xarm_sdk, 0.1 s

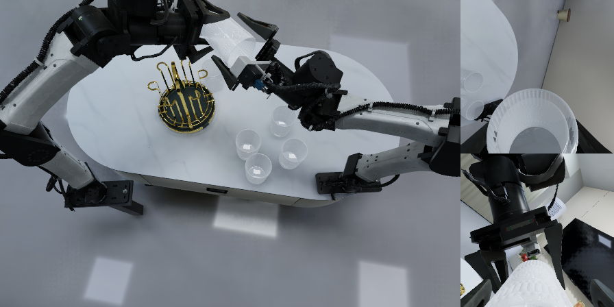R 205 -36 427, 53 78 34, 37 -57 73, 93. L 249 -14 409, 34 -85 -41, 18 -37 91, 70. Camera -196 -29 854, 35 0 -94, -4 -100 -2
right.set_servo_cartesian([204.7, -36.1, 426.9, 64.9, -36.2, 161.2])
right.set_gripper_position(844)
left.set_servo_cartesian([248.9, -14.0, 408.7, 114.3, 1.4, 22.5])
left.set_gripper_position(630)

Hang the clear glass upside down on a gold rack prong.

right.set_servo_cartesian([193.0, -43.0, 420.1, 66.2, -36.4, 159.9])
right.set_gripper_position(847)
left.set_servo_cartesian([257.8, 5.1, 423.9, 112.5, 0.4, 22.0])
left.set_gripper_position(566)
